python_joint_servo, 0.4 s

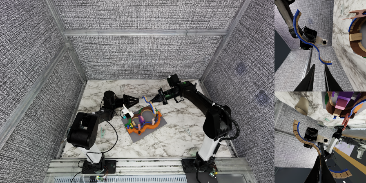R joints 20 106 92 -54 -68 90, 318 -20 246, -18 92 -35, -87 -32 -38, 2. L joints -12 97 45 49 68 101, 343 71 220, 17 -99 -2, 13 5 -99, 22. Camera -127 75 880, 64 -1 -77, -1 -100 0
right.servo_j([0.348, 1.858, 1.610, -0.940, -1.182, 1.563])
right.gripper.move(0.002)
left.servo_j([-0.207, 1.691, 0.779, 0.852, 1.182, 1.765])
left.gripper.move(0.022)

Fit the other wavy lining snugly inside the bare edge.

right.servo_j([0.348, 1.858, 1.610, -0.940, -1.182, 1.562])
right.gripper.move(0.000)
left.servo_j([-0.273, 1.758, 0.811, 0.958, 1.116, 1.693])
